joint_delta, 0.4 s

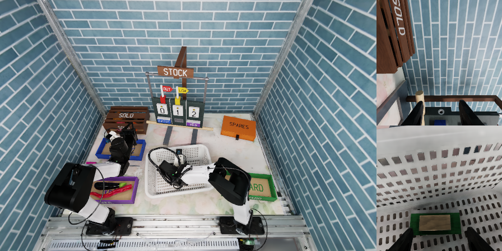R joints 60 110 61 -18 40 54, 290 -13 47, 71 -5 -70, -5 -100 3, 67. L joints -11 91 32 59 -12 -90, 438 248 213, 100 0 0, 0 0 100, 46. Camera -126 -51 893, 64 -1 -76, -1 -100 1

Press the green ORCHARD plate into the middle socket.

R488516500541490483501 L500500500500500500501
